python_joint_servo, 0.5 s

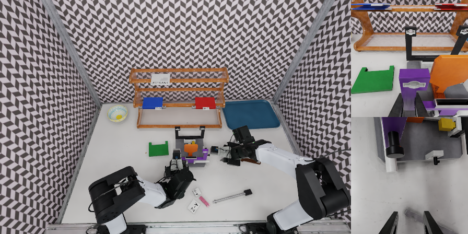R joints 18 90 49 -24 -17 -65, 316 -153 50, 30 40 -87, 95 -12 27, 36. L joints -61 98 29 43 -57 -22, 295 71 92, 97 -1 -26, -1 -100 0, 16. Camera -104 64 875, 64 1 -77, -1 -100 -2
right.servo_j([0.314, 1.575, 0.862, -0.411, -0.288, -1.132])
right.gripper.move(0.036)
left.servo_j([-1.059, 1.714, 0.505, 0.751, -1.001, -0.387])
left.gripper.move(0.016)

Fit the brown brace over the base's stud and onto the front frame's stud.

right.servo_j([0.242, 1.710, 1.101, -0.838, 0.039, -1.093])
left.gripper.move(0.000)
